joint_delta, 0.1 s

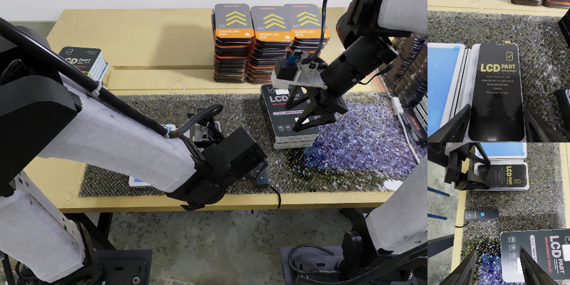R joints -4 96 71 -69 -32 -96, 282 -157 126, -3 54 -84, 100 3 -1, 57. L joints -61 93 33 -6 -39 -53, 239 24 33, 72 2 -69, 3 -100 0, 70. Camera -103 16 547, 60 -2 -80, -2 -100 0

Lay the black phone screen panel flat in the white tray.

R500499500500500500499 L500503492499498498489
